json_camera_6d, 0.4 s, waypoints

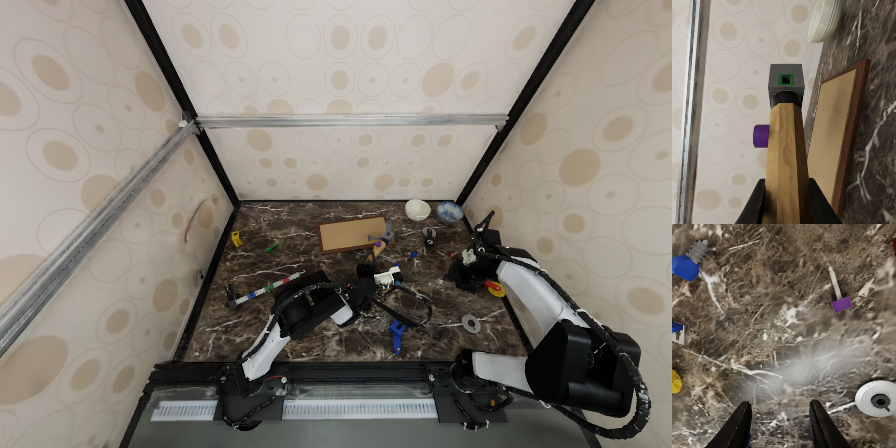R 391 193 733, -10 45 89, 86 49 -16, 40. L 128 117 794, 26 -73 63, 20 68 71, 28. Camera 799, 0 -63 -77
{"right": {"position": [0.391, 0.193, 0.733], "rotation": [0.508, -0.744, 0.434, 0.856, 0.492, -0.159], "gripper": 0.040}, "left": {"position": [0.128, 0.117, 0.794], "rotation": [0.945, 0.062, -0.322, 0.197, 0.678, 0.708], "gripper": 0.028}}

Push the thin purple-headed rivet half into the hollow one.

{"right": {"position": [0.443, 0.211, 0.747], "rotation": [0.235, -0.955, 0.181, 0.969, 0.217, -0.115], "gripper": 0.040}, "left": {"position": [0.128, 0.117, 0.794], "rotation": [0.945, 0.062, -0.322, 0.197, 0.678, 0.708], "gripper": 0.000}}
